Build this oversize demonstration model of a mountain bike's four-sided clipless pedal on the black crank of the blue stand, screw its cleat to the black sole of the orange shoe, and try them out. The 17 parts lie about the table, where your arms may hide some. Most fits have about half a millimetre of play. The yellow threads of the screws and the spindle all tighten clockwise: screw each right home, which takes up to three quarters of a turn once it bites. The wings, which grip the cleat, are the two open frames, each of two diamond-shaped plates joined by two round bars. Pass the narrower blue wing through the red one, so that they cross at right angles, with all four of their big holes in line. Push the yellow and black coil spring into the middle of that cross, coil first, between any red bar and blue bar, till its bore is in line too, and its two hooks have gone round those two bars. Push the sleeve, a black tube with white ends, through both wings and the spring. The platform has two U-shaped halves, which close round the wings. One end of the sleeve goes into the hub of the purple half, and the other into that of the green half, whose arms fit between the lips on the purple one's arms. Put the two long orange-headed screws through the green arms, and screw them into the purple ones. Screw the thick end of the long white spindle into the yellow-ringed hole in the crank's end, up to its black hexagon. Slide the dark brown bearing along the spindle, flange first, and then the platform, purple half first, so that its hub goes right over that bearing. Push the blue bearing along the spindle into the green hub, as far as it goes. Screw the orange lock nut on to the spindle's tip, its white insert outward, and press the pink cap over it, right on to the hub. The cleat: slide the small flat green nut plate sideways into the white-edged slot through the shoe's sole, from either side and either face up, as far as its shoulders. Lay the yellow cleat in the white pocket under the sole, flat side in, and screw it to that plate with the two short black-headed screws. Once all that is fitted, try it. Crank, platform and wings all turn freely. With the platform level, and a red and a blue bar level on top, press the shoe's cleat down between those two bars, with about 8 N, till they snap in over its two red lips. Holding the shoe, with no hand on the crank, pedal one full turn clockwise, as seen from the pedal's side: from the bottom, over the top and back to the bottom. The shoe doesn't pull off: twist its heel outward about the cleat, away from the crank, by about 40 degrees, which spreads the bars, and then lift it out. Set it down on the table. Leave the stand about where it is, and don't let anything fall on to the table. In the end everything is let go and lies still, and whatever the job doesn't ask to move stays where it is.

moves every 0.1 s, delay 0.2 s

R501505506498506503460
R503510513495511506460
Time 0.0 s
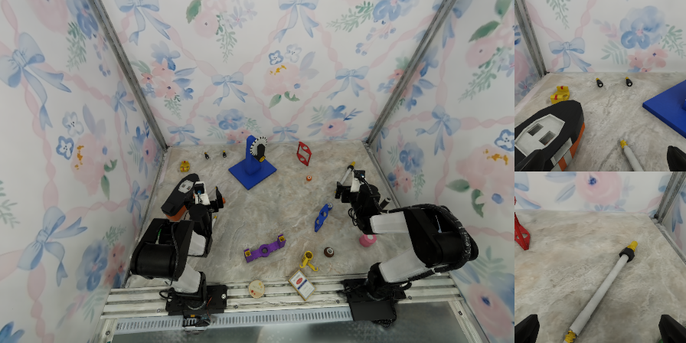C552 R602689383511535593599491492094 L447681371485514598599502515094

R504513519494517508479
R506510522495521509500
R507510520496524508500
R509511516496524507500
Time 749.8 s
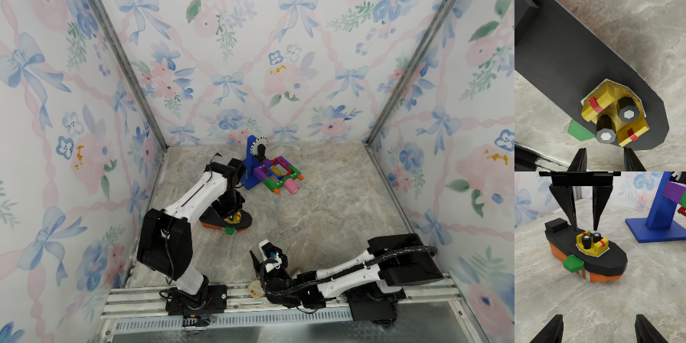C552 R501682312450525583586499552056 L476683343500600499579501561028

hold
L500503500
L500506500
L500509500
L500510499
L501507500
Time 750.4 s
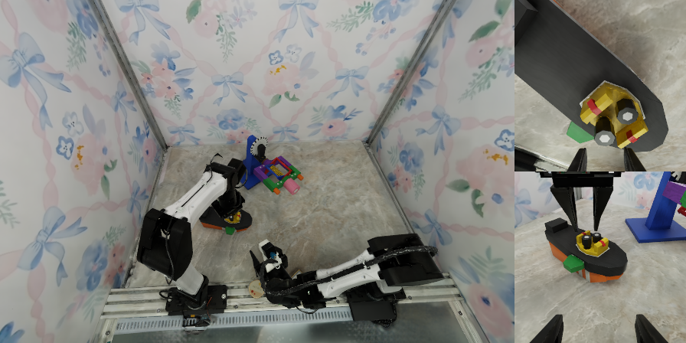C552 R501682312450525583586499552056 L476684343500600500579500561028

L501505501
L501503501
L500503500
L500503499
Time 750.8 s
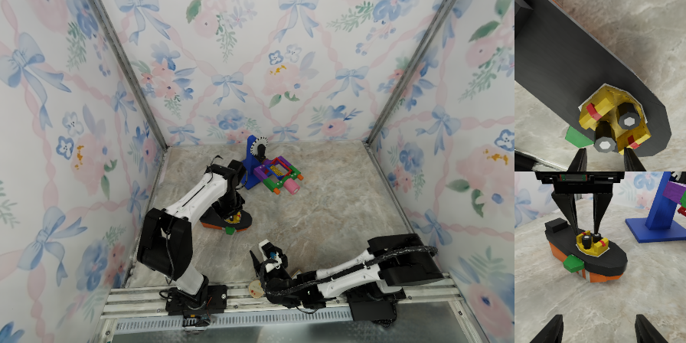C552 R501682312450525583586499552056 L476685343500600500580500561028

L500503499
L500503499
L500503499
L500503499
L500503499
L500502499
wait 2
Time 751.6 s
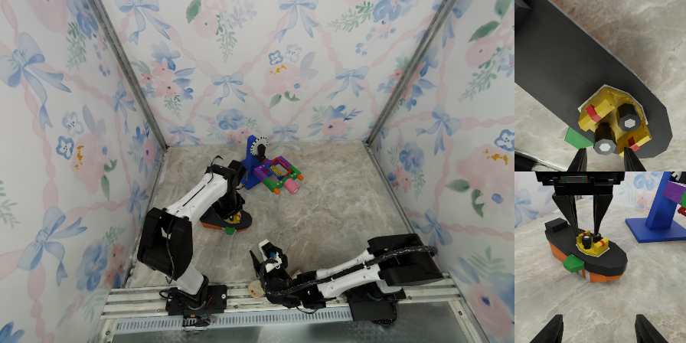C552 R501682312450525583586499552056 L476686343500600500580500561028

hold
L500502500
L500504500
L499505501
L499506501
L500506502
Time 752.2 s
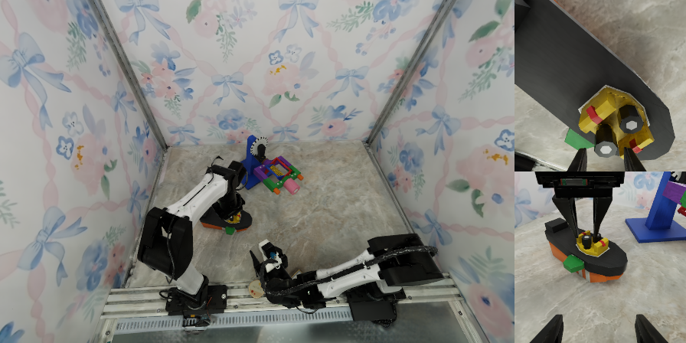C552 R501682312450525583586499552056 L476687343500600499580501561028

L500506502
L500504502
L499501501
L499500501
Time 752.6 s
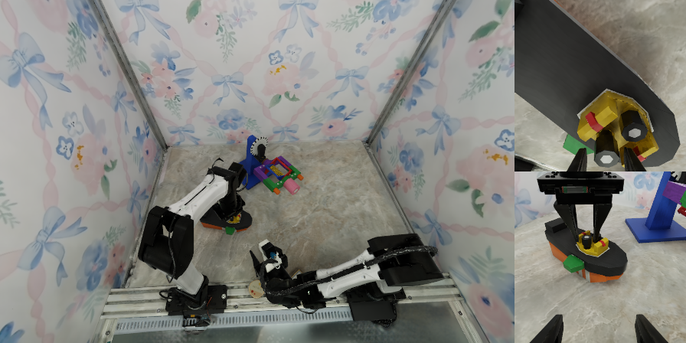C552 R501682312450525583586499552056 L476688343499600499580501561028

hold
hold
L499499500500499500495
L500499500500499500495
L500499500500500500495
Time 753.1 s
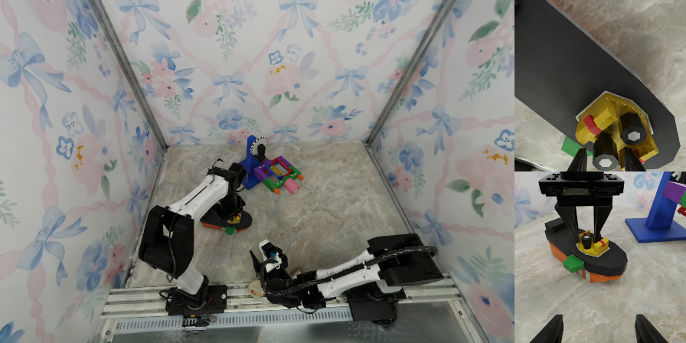C552 R501682312450525583586499552056 L476689343500600499580501561027

L500499500500500500495
L500499500500500500495
L500499500500500500495
L500499500500500500495
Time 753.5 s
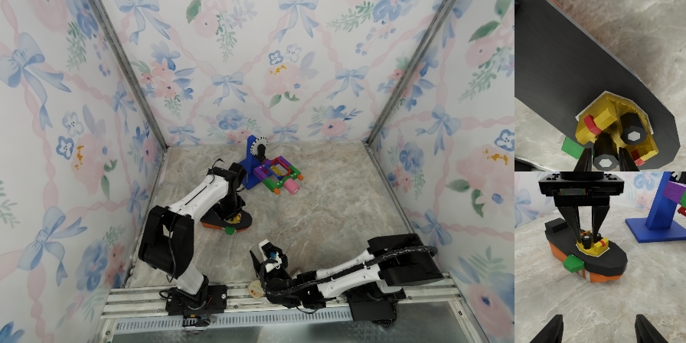C552 R501682312450525583586499552056 L476689343500600499580501561020

L500499500500500500495
L500499500500500500495
L500499500500500500508
hold
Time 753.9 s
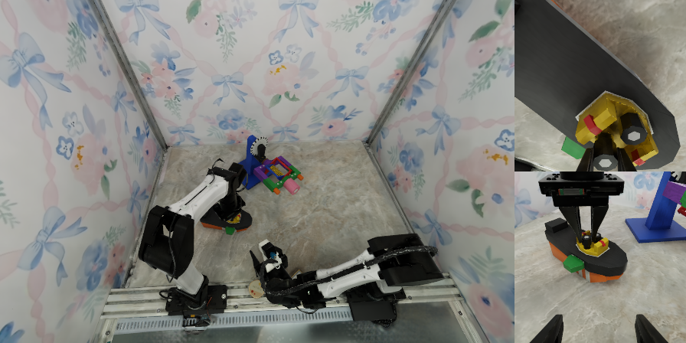C552 R501682312450525583586499552056 L476689343500600499580501561018

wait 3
L500501500
L501502499
L501502499500523501500
L500502499500545501500
L500503499499563501500
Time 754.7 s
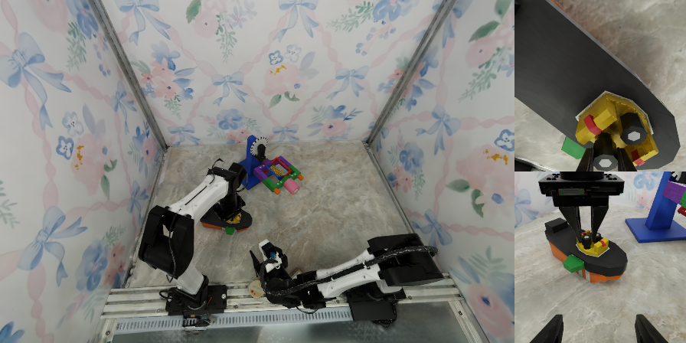C552 R501682312450525583586499552056 L476689343500600499580501559018

L500503499499572501500
L500503499499577501500
L500504499499580501500
L500504499499581501500
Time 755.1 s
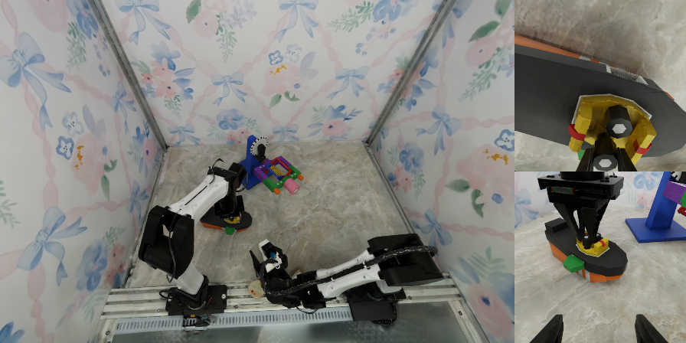C552 R501682312450525583586499552056 L476689343500600499599500510018

L500504499499581501500
L499504499499582501500
L499505500499582501500
L499505499499582501500
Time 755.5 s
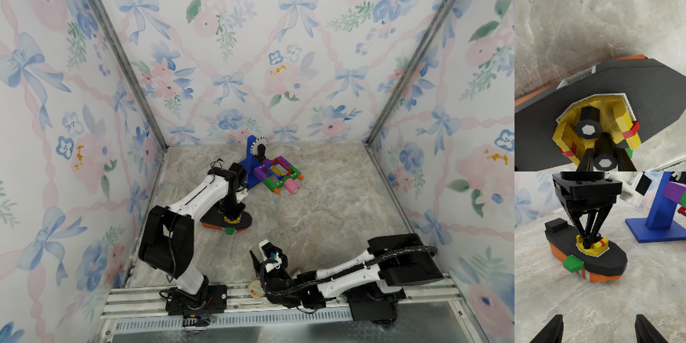C552 R501682312450525583586499552056 L475689342500600499580500439018

L500505499499582501500
L500506499499582501500
L500506499499582501500
L501505500499582500500
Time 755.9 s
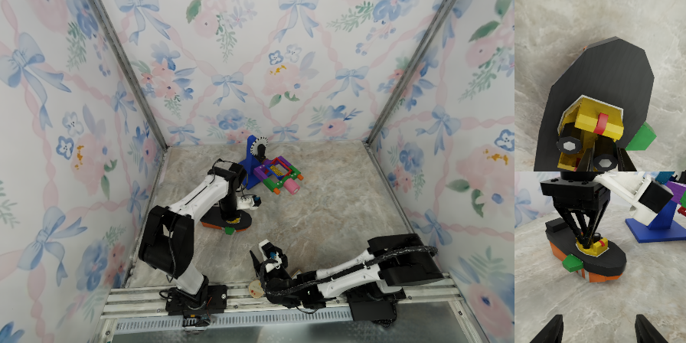C552 R501682312450525583586499552056 L475689342499600499515499401018

L502505500499582500500
L502505500499560500500
L503504500499538499500
L503504500499521498500
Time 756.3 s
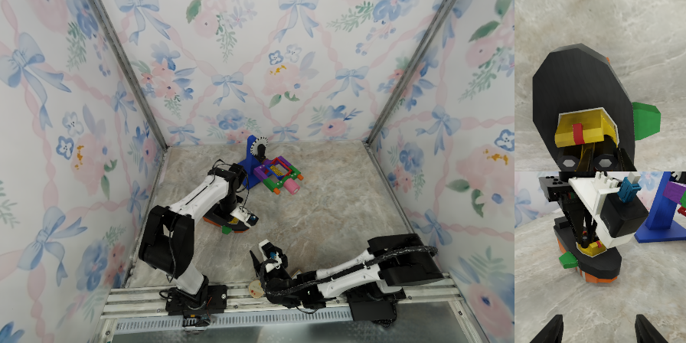C552 R501682312450525583586499552056 L474689343497600499444498417018

L504504499499512498500
L504504499499507498500
L504504499499504498500
L504504499499502498500
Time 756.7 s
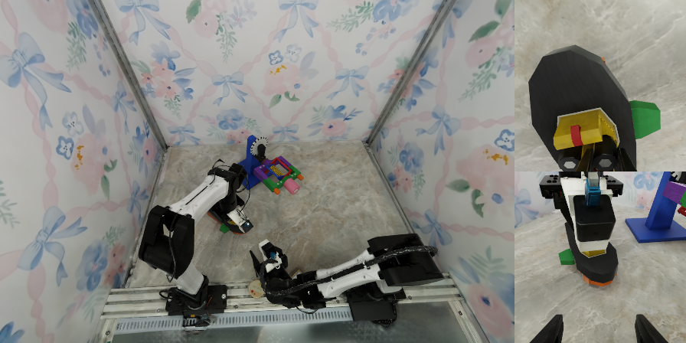C552 R501682312450525583586499552056 L473689343497600500427497432018

L503504499
L503504499
L503503499
L503503499
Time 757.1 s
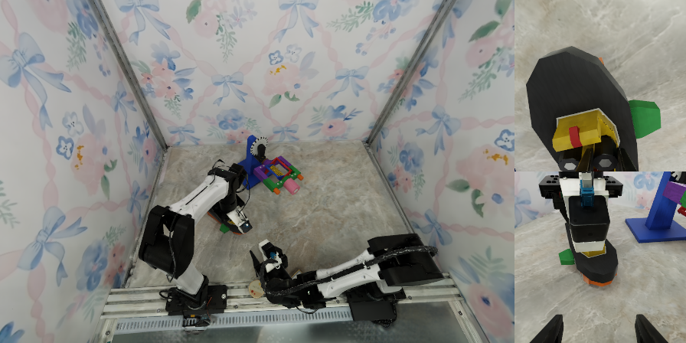C552 R501682312450525583586499552056 L473690343497600500424497435018

L503503499
L503502499
L503502499
L503502498
L503502498
L503502498
L503502498
L502502498
L503502498
L503502498499499499514
L502502498499499499507
hold
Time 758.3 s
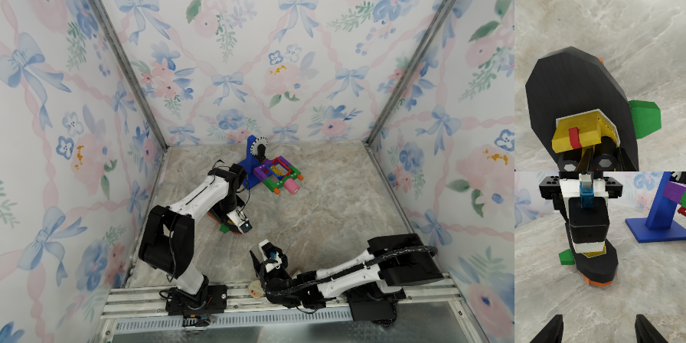C552 R501682312450525583586499552056 L474690343497600500424498435020

L500496502
L499496501
L499496501
L499496501
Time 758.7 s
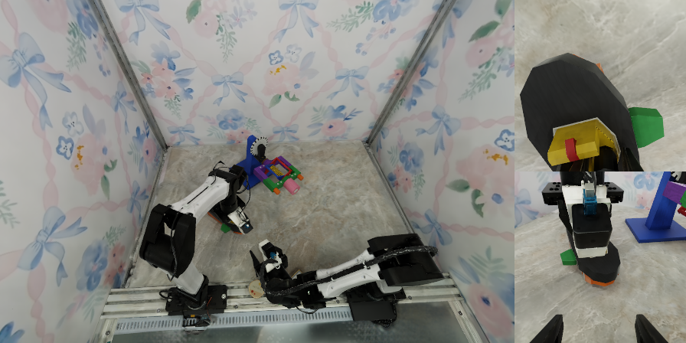C552 R501682312450525583586499552056 L474692343498600498425498434025

L499491501
L499486501
L499487500501478500500
L499491500501455500500
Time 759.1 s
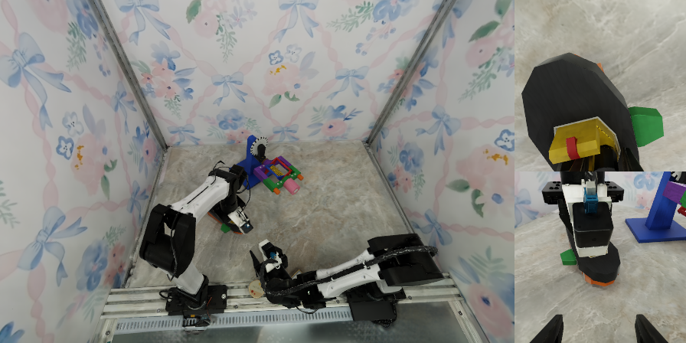C552 R501682312450525583586499552056 L475691343499600498425498434025

L498495499501437500500
L498495499501427500500
L498495500501423501500
L498495500501420501500
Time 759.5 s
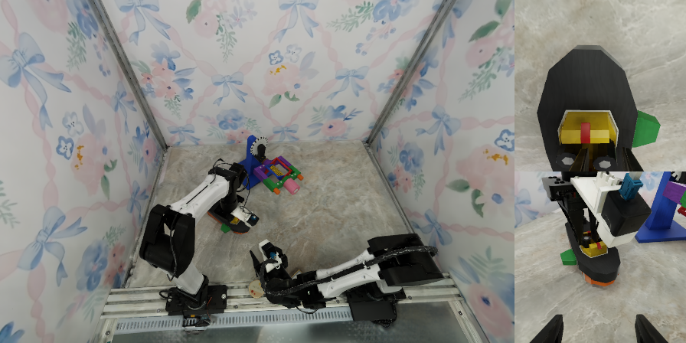C552 R501682312450525583586499552056 L475689343499600498456498410025

L498495501502419501500
L498495501502418501500
L498496501502418501500
L498496501502418501500
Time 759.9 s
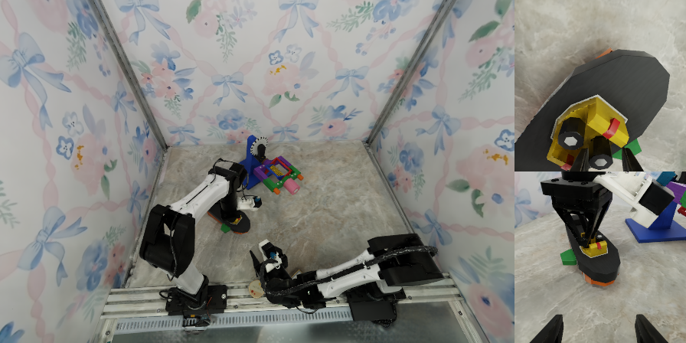C552 R501682312450525583586499552056 L475689342499600498529498404025

L498496503503418501500
L499496505504417501500
L500496507505417501500
L500496509506417501500
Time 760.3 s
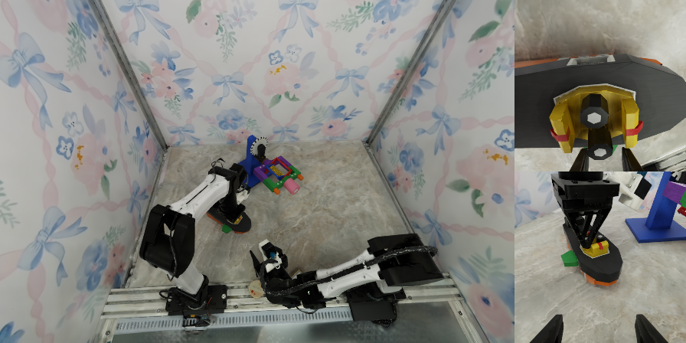C552 R501682312450525583586499552056 L475689340498600494588499452025

L500496511507417502500
L499496510506418502500
L498496509505418502500
L498496509506418502500
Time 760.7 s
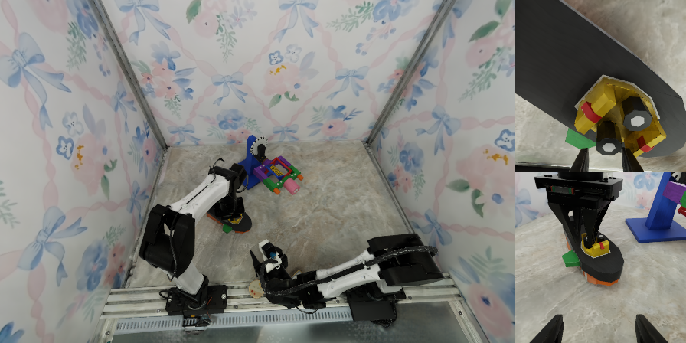C552 R501682312450525583586499552056 L476689340500600494596502529025

L496497509505416503500
L494497509505416504500
L493498507504439504500
L491498505503461505500
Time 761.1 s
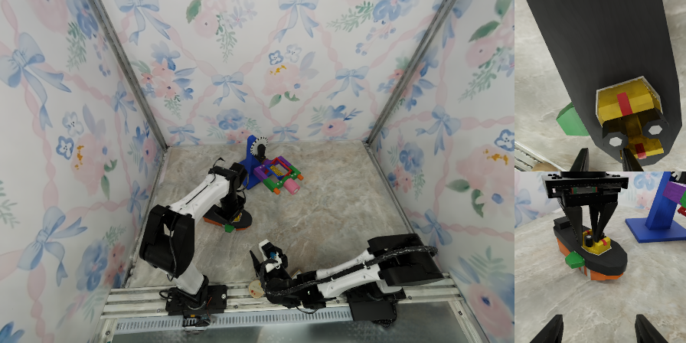C552 R501682312450525583586499552056 L478688342503600496548502587025

L490498504503480505500
L489498503502489505500
L489498502502494505500
L489498502502497506500
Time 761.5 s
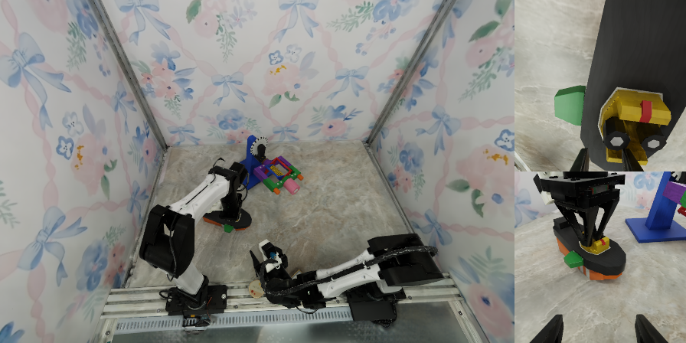C552 R501682312450525583586499552056 L478688343504600497511502599025

L490498501502499505500
L491498501502500505500
L493498500501500504500
L495499499
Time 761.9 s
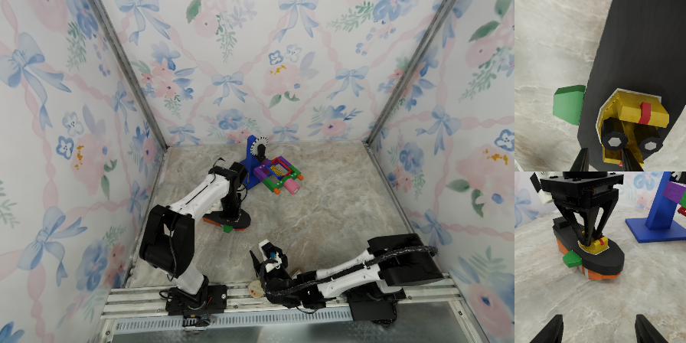C552 R501682312450525583586499552056 L477688343502600499507501600025

L498499498
L500499498
L501499497
L502500498
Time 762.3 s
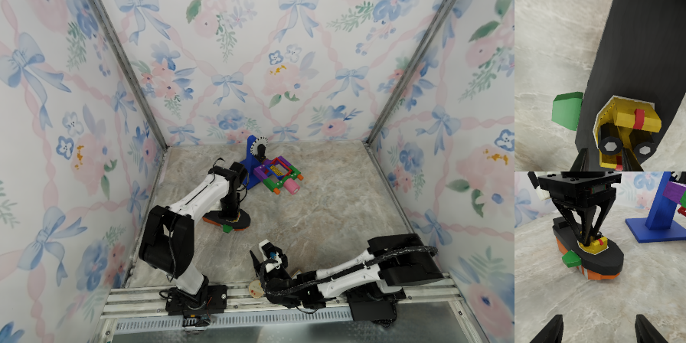C552 R501682312450525583586499552056 L476688344498600500507500600025

L503500499
L503500500
L503500501
L503500501
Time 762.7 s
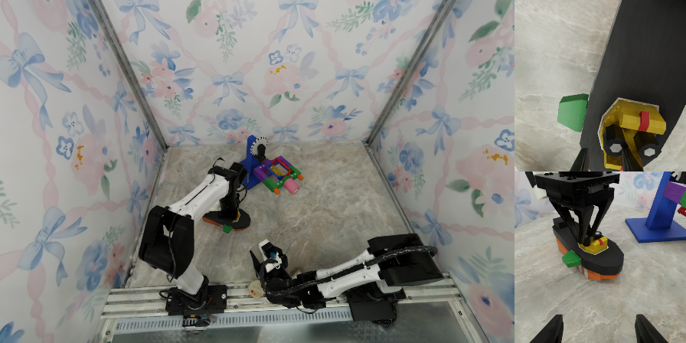C552 R501682312450525583586499552056 L475688343497600499507501600025

L503500501
L503500501
L503500502
L502500502
L501500502
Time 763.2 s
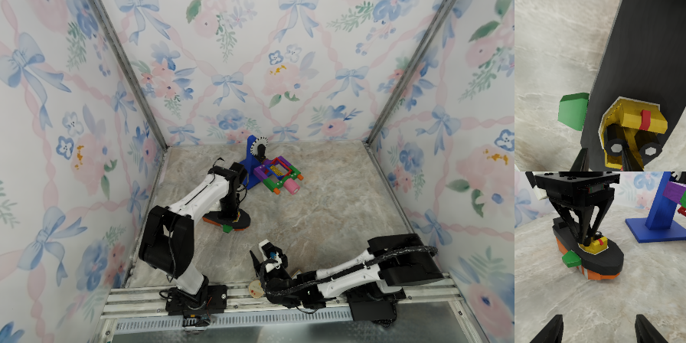C552 R501682312450525583586499552056 L475688343498600498507502600025

L501500502
L501500502
L500502504
L498504506
L498504506
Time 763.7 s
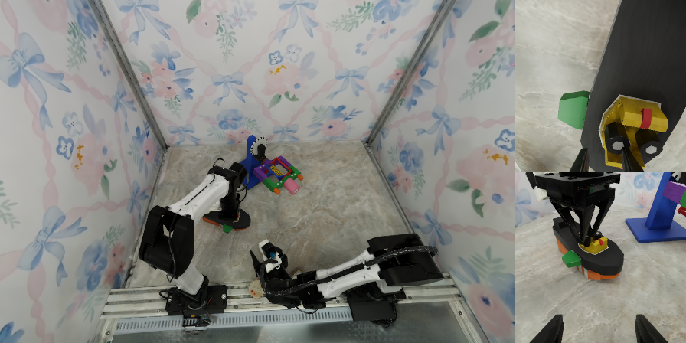C552 R501682312450525583586499552056 L476688343498600498507502600025

L497506507
L496508507
L496508506
L497507504
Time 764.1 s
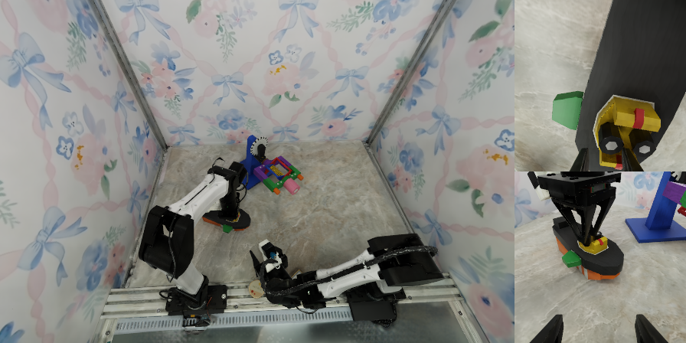C552 R501682312450525583586499552056 L476688344499600500507500600025

L498506503
L498505502
L497505501
L498504501
